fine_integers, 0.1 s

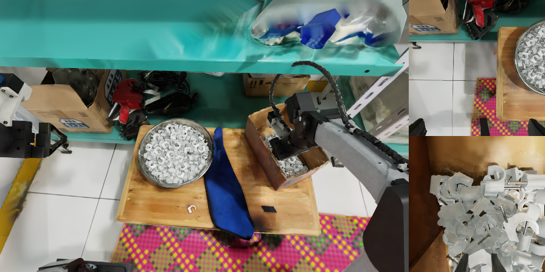R 381 -223 47, 12 13 -98, 40 -92 -7, 22. L 280 349 294, 46 -1 -89, -1 -100 1, 93. Camera 97 -21 686, 46 5 -89, 6 -100 -3
38104,-22253,4735,-29723,-6066,-2188,2170,28028,34925,29446,30383,-32,7396,9317

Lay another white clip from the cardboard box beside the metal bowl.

38230,-22192,10481,-29413,-6115,-4475,740,28021,34918,29448,30379,-34,7394,9320
